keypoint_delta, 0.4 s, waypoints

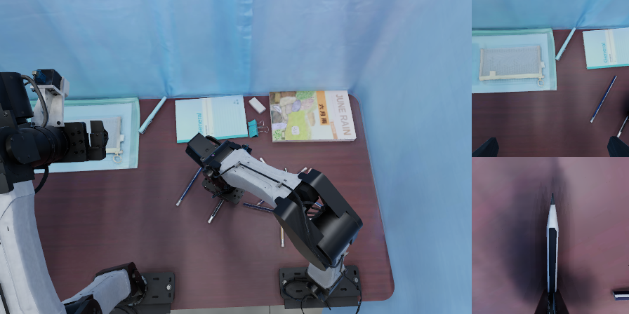R -18 851 220, -1 100 -1, 87 0 -50, 6. L -289 553 248, 0 87 50, 100 -1 3, 95. Camera 867, 1 93 36, 100 -1 0

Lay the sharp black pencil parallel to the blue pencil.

R501501502506501498496501504 L500500500
